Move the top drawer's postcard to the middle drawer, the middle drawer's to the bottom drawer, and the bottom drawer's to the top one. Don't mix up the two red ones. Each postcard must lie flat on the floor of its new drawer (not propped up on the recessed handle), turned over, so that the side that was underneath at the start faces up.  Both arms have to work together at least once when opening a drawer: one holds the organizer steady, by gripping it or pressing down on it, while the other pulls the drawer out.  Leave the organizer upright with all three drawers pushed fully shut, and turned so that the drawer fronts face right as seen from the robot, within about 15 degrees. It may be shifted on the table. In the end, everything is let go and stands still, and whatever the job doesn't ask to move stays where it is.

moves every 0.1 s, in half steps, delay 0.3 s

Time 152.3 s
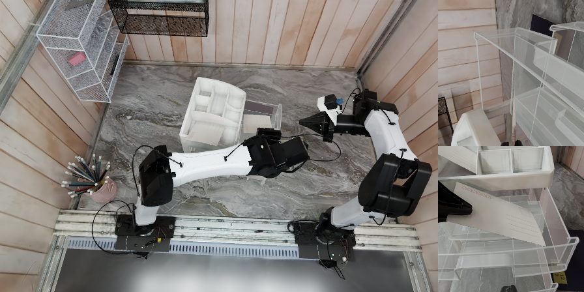C562 R560673366407528523525504597000 L535677362509551585496586449008

L496530492460504506507
L489548485454504509500
L483560479451504511500
L478564475451504511500
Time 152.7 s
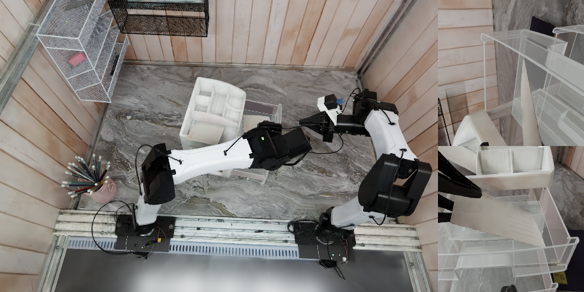C562 R560673366407528523525504597000 L535675364510557582498582443033

L478564473450504509500
L476562469450504509500
L478558469450504507500
L482550465452504507500
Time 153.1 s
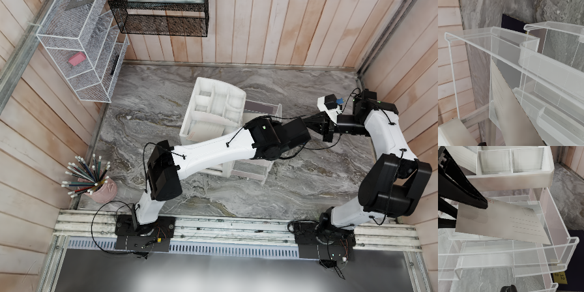C562 R560673366407528523525504597000 L534681364508572569497569428034

L484542461454504507500
L487534455456504507500
L487528451458504507500
L487522451462504506500
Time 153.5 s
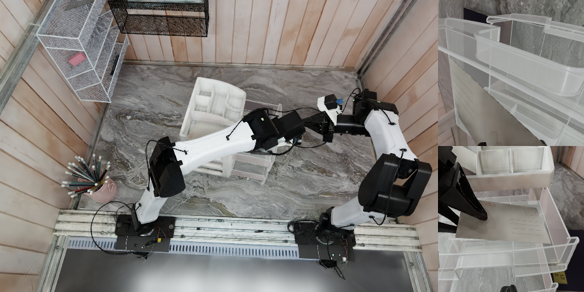C562 R560673366407528523525504597000 L531687362506585553495553416034

L485518453466502506500
L486508461474502506500
L488500467480502505500
L492478472492502504500
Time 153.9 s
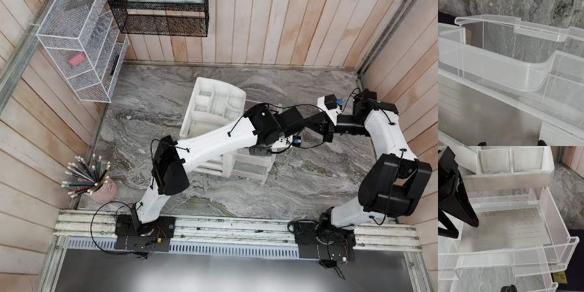C562 R560673366407529523525504597000 L530689357506592539494540408034

L496460474500502504500
L498440470516502505500
L498428468530502506500
L491448458532510506500
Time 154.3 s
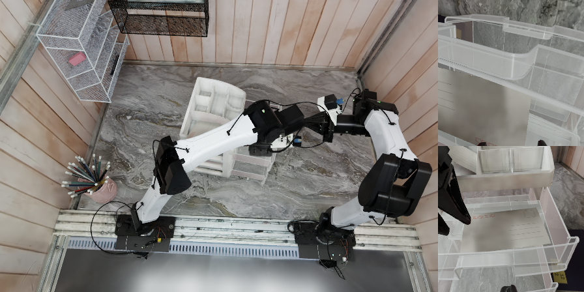C562 R560673366407529523525504597000 L530686355507593535495536407034

L485468459530518504500
L477468447536534496500
L484444435545552483500
L495424424553564475500
